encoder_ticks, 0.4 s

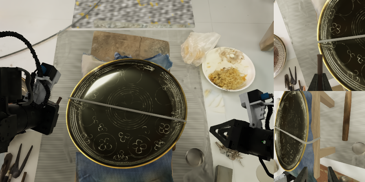R joints -34 84 92 -93 -47 -22, 271 -241 350, 45 58 -68, 0 -76 -65, 31. L joints -1 83 101 -77 10 17, 324 176 375, 50 -18 -85, -35 -94 -1, 7. Camera 78 -36 942, 46 0 -89, -1 -100 0
1667,3005,3094,987,1510,1801,31,2037,2990,3200,1167,2157,2241,7

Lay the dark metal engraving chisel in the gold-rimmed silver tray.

1667,3003,3091,969,1513,1801,32,1725,2971,3150,1209,1997,1950,0
